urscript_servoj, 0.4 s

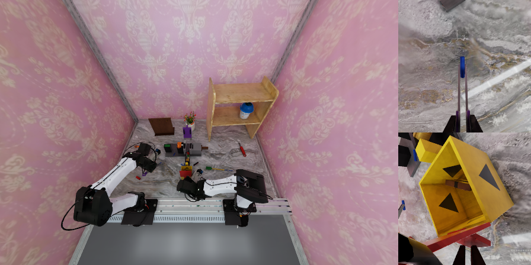R joints 81 91 43 -8 28 108, 136 32 64, 53 40 -74, -39 -66 -64, 7. L joints -9 69 44 -52 4 19, 221 260 85, 20 -10 -98, -48 -88 0, 14. Camera -111 -54 898, 62 0 -79, 0 -100 0
servoj([1.4066, 1.5813, 0.7447, -0.1382, 0.4965, 1.8767]) # right
rq_move(236) # right
servoj([-0.1567, 1.2038, 0.7652, -0.9107, 0.0619, 0.3319]) # left
rq_move(215) # left

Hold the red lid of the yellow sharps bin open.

rq_move(237) # right
servoj([-0.1613, 1.2104, 0.7479, -0.9059, 0.0535, 0.3199]) # left
rq_move(223) # left
